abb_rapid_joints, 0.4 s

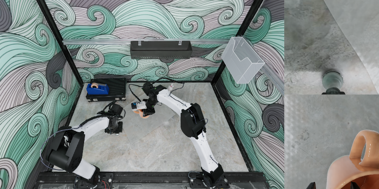R joints 36 136 120 -62 -19 -64, 383 34 79, -1 38 -93, 98 18 7, 37. L joints -21 89 50 -41 -4 -21, 270 212 46, 20 0 -98, 0 -100 0, 15. Camera -128 36 876, 64 1 -76, 0 -100 -1
T_ROB_R: MoveAbsJ [35.9,136.0,120.0,-62.3,-18.9,-63.8], vmax, fine, tool0;
T_ROB_R: g_MoveTo 37.0;
T_ROB_L: MoveAbsJ [-21.2,88.8,50.0,-41.1,-4.3,-21.1], vmax, fine, tool0;
T_ROB_L: g_MoveTo 14.9;

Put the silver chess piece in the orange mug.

T_ROB_R: MoveAbsJ [34.7,135.0,123.5,-68.9,-19.3,-64.9], vmax, fine, tool0;
T_ROB_R: g_MoveTo 37.7;
T_ROB_L: g_MoveTo 0.0;
